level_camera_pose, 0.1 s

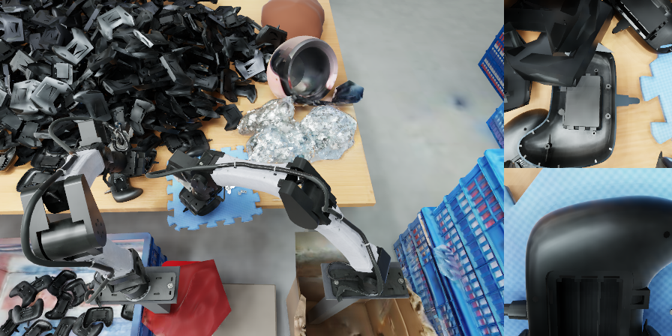R -148 850 431, -21 97 14, 64 3 77, 65. L -356 792 533, 12 84 54, 99 -8 -11, 84. Camera 886, 1 84 55, 100 -1 0
R463712358479597514564503577065 L411698383512584554599492489084

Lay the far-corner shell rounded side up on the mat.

R462715358481597515563500578024 L411698383512584553599492489084
